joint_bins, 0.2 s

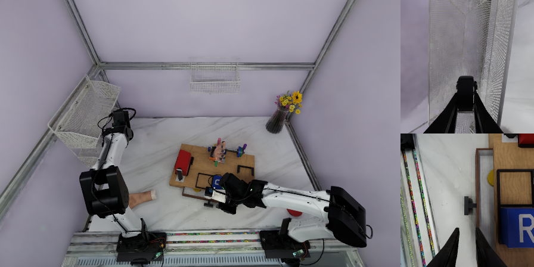R joints 59 77 42 -27 -8 -17, 139 -29 70, 10 45 -89, 97 -22 0, 25. L joints 12 97 81 -38 -36 27, 402 482 199, 35 66 -67, 7 -73 -68, 26. Camera -119 71 883, 63 -2 -77, -2 -100 1

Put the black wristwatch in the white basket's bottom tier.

128 128 128 128 128 128 66 128 127 127 129 130 128 61
